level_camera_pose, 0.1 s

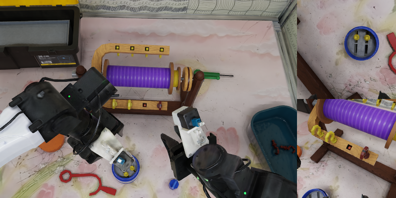R 78 598 198, -49 50 71, 85 9 52, 30. L -63 648 193, 36 93 -1, -64 25 -73, 57. Camera 843, 4 90 43, 100 -4 0
R520649299451550571585509552030 L484662298536593499436525427057

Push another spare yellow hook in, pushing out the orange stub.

R518647300440539570578509562030 L487670295528596494436514425056
